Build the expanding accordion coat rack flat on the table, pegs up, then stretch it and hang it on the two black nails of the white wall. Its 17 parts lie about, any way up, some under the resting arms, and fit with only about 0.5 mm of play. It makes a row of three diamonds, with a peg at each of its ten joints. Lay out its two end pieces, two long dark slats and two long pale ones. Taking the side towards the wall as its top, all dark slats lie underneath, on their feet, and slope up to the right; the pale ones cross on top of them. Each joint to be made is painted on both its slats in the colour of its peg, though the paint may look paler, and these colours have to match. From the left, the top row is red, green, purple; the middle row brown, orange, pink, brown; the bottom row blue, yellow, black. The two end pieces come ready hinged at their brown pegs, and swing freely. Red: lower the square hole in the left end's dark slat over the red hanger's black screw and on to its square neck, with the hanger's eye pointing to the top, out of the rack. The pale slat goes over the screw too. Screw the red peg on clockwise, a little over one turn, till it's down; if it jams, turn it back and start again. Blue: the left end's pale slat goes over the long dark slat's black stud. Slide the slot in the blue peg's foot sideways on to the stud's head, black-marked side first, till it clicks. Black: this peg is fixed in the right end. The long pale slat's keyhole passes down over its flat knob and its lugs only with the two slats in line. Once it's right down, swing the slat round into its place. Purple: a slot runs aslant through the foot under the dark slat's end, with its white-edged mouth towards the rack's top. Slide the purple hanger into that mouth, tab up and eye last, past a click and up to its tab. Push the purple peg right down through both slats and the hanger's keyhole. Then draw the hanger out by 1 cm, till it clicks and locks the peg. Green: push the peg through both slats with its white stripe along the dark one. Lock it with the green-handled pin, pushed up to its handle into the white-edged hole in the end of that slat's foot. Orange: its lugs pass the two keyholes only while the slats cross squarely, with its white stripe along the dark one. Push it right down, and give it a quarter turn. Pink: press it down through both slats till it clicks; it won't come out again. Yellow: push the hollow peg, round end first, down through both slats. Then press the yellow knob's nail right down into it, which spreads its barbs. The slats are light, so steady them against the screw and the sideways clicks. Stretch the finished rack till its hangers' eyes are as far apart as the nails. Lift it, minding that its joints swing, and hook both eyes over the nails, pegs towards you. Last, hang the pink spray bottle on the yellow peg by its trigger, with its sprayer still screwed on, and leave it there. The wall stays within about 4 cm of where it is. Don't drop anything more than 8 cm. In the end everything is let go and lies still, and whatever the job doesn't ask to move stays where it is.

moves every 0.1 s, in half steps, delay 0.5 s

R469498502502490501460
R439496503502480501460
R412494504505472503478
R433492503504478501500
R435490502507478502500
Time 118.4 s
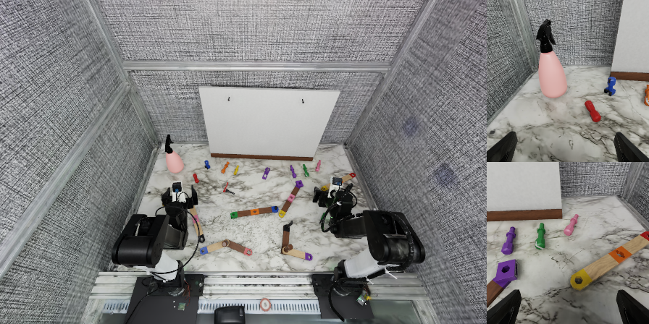C551 R605704376509542590599501489093 L434692369482513598598508516094

R429490504507474502500
R410488504507468504500
R403486506509466504500
R402480511511466503500
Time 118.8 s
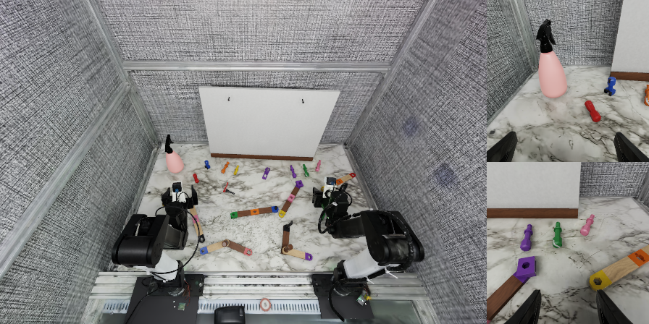C551 R597704377501542591600501499054 L434692369482513598598508516094

R403474515514466505500
R403470515514466505500
R402470513514466505500
R400472511514466505500
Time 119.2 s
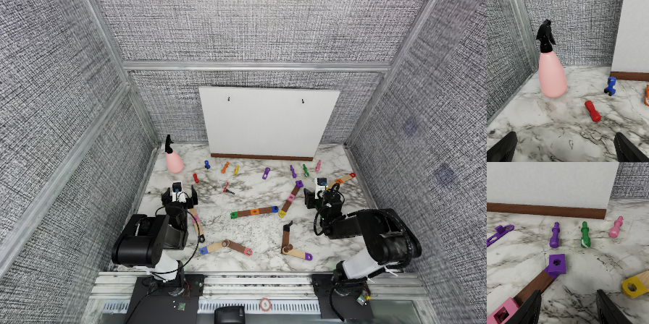C551 R585704376488541590599503512053 L434692369482513598598508516094

R399474509514466505500
R399476509514466505500
R401476509514466505500
R401474509514464505500
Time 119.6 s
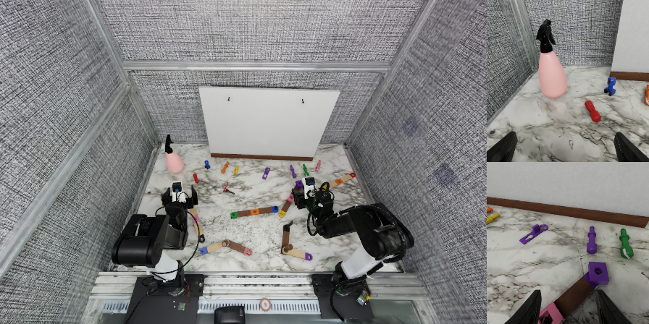C551 R568703378470539587595504531053 L434692369482513598598508516094

R401474507512464505500
R400474505512464505500
R400478503512464505500
R399484501512464505500
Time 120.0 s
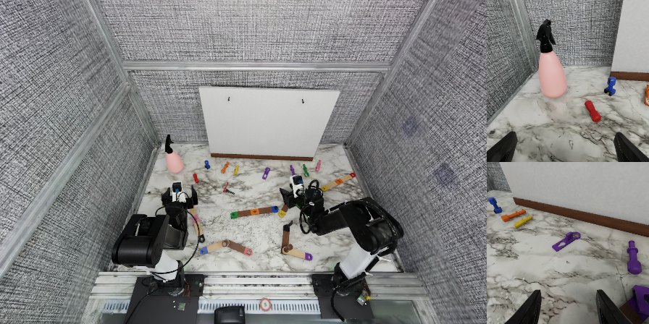C551 R553702379455535582588505547053 L434692369482513598598508516094

R401484499511464503500
R399482499512464505500
R399480499512464505500
R401486499509464504500
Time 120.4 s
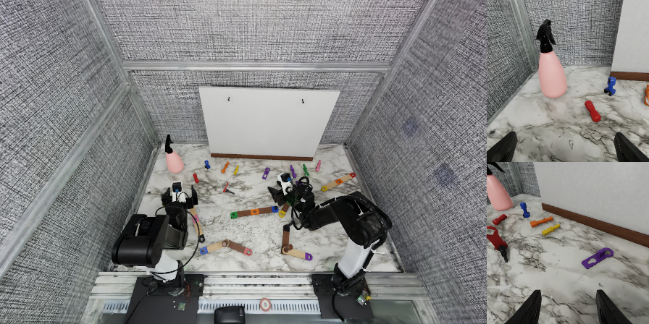C551 R538700381440531574579505562053 L434692369482513598598508516094

R402490496507462504500
R403494494507462502500
R409498492504464501500
R433504490502474500500
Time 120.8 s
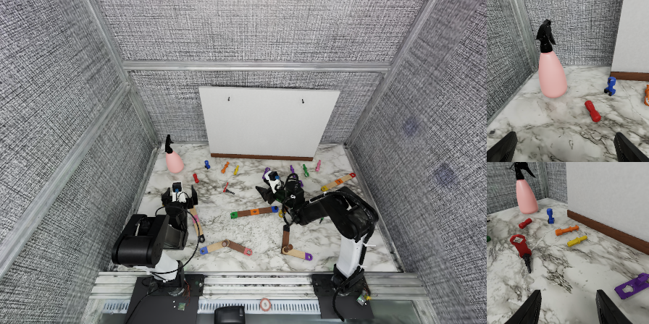C551 R522698382428527564567504574053 L434692369482513598598508516094

R444506490502476500500
R450508492502480500500
R451506494502480500500
R455504493502482500500
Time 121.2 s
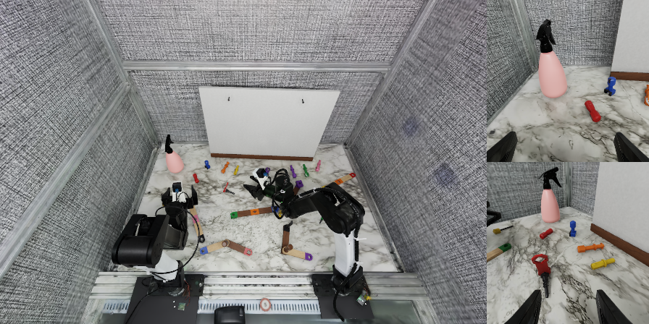C551 R509696384418522553555502584053 L434692369482513598598508516094

R463504491502484500500
R467508494502488500500
R472510495500488498500
R472510495500488498500
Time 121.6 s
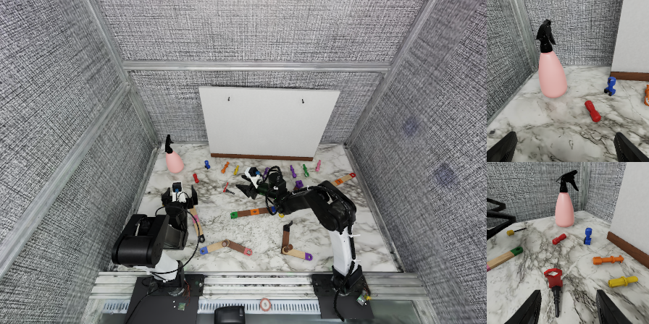C551 R499695384412520543545501589053 L434692369482513598598508516094

R472506495500490500500
R474508494502490500500
R480510493500492500500
R486508495500494498500
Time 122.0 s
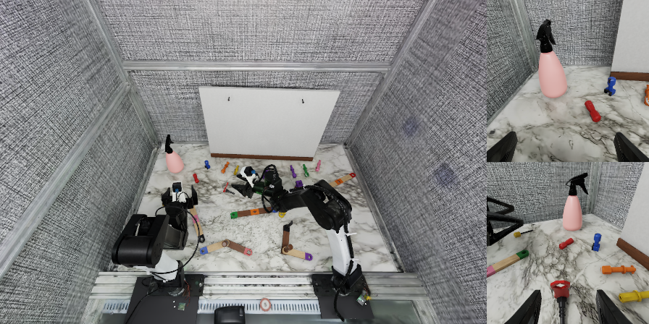C551 R494695383410520539540500592053 L434692369482513598598508516094

R491508496
R491506498
R491504498
R491504498
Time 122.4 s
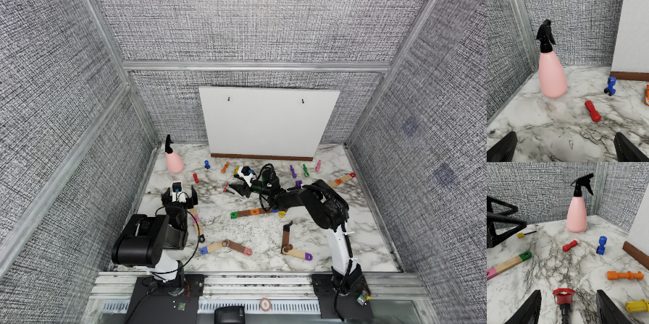C551 R491694383409519536536500593053 L434692369482513598598508516094

R491504498
R495506497
R497506497
hold
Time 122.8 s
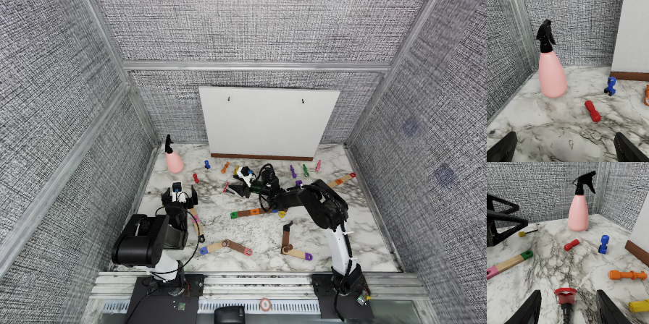C551 R491695383408520535536501593053 L434692369482513598598508516094

hold
hold
R494516501500500502493
R490530501500500502493
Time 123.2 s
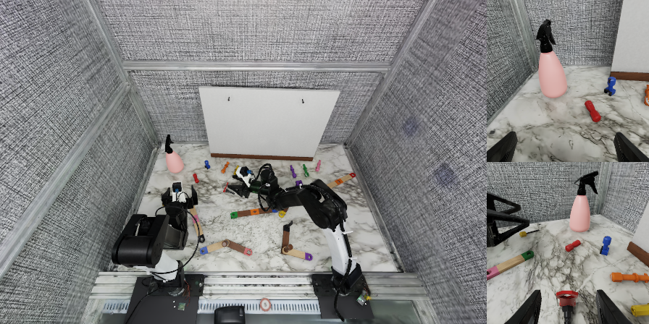C551 R490695383408520534535500594053 L434692369482513598598508516094

R488538501
R486526502
R485506508505502505500
R486492512506504507500
R489492513506504507500
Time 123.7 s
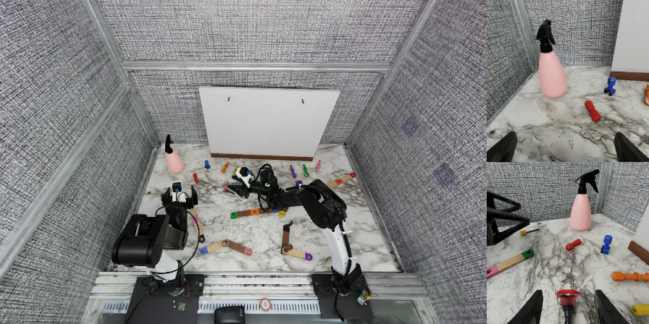C551 R490697383408520534534500594049 L434692369482513598598508516094

R490498511503504505500
R490502511503504503500
R490502511503504503500
R494498510503504503500
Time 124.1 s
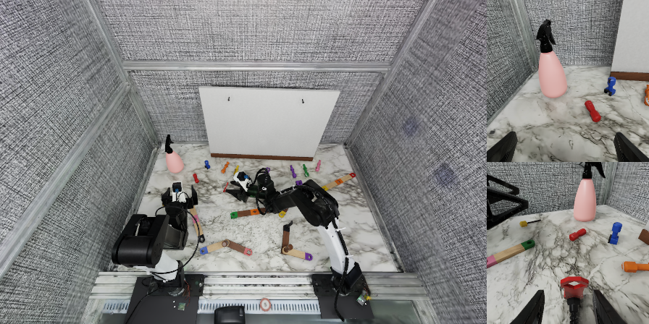C551 R487704382408522532533501595047 L434692369482513598598508516094

R498494509503504503500
R500490508503504503500
R502490508503504503500
R502490508503504503500
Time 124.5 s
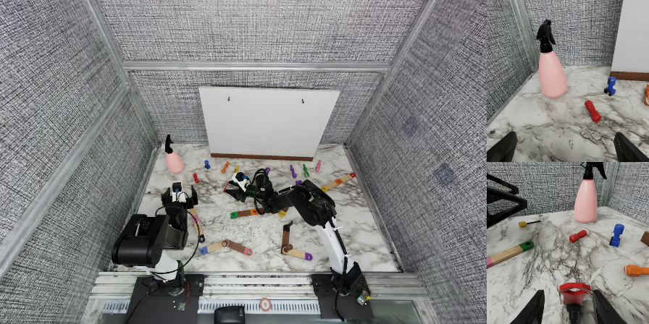C551 R485706383408521532532501595047 L434692369482513598598508516094

R501494506
R501496504
hold
hold
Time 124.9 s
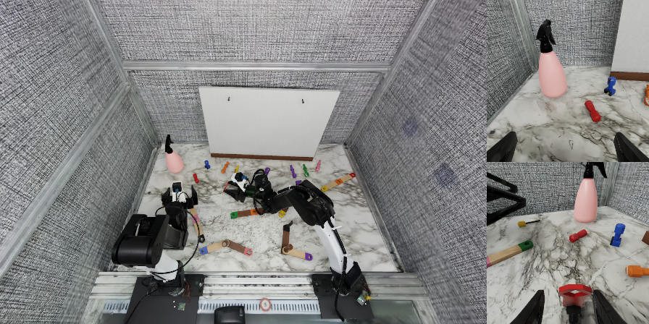C551 R485706383408521532533500594047 L434692369482513598598508516094

hold
R500502500498500500492
R500502500498500500492
R500502500500500500484
